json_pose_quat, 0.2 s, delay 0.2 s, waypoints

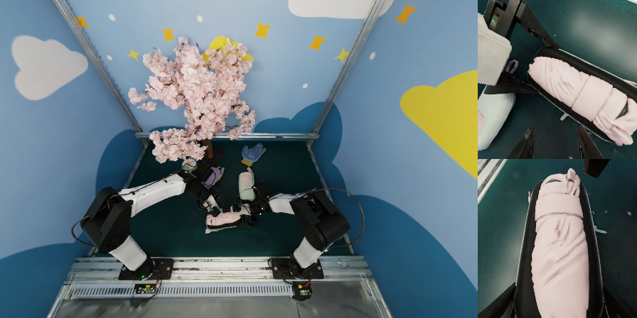R 207 -62 28, -13 76 -64, 99 16 0, 81. L 236 26 96, -16 -55 -82, -59 72 -37, 40. Camera -52 -54 803, 63 -2 -78, -1 -100 2
{"right": {"position": [0.207, -0.062, 0.028], "rotation": [0.326, -0.587, -0.688, -0.275], "gripper": 0.081}, "left": {"position": [0.236, 0.026, 0.096], "rotation": [0.167, 0.277, -0.912, 0.252], "gripper": 0.040}}

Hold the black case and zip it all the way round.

{"right": {"position": [0.202, -0.070, 0.018], "rotation": [0.331, -0.568, -0.709, -0.256], "gripper": 0.040}, "left": {"position": [0.248, 0.020, 0.075], "rotation": [0.083, 0.184, -0.953, 0.227], "gripper": 0.028}}
